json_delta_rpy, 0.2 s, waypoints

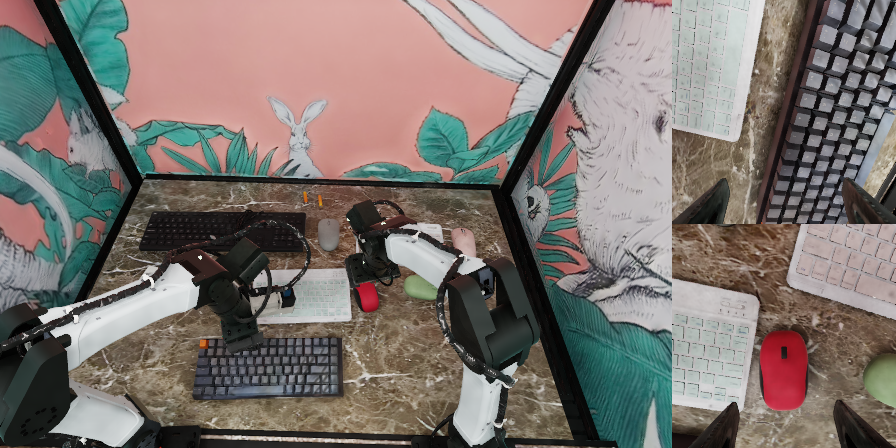R 358 -124 85, 24 5 -97, 27 -96 1, 68. L 210 123 107, 6 -19 -98, -95 -32 1, 81. Camera -126 -44 869, 63 0 -77, 3 -100 2

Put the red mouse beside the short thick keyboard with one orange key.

{"right": {"position": {"x": -15.0, "y": -4.5, "z": -9.8}, "rotation": {"roll": 0.4, "pitch": 2.6, "yaw": 1.4}, "grip": 0.74}, "left": {"position": {"x": -0.3, "y": 0.0, "z": 0.2}, "rotation": {"roll": 0.0, "pitch": 0.0, "yaw": -0.1}}}
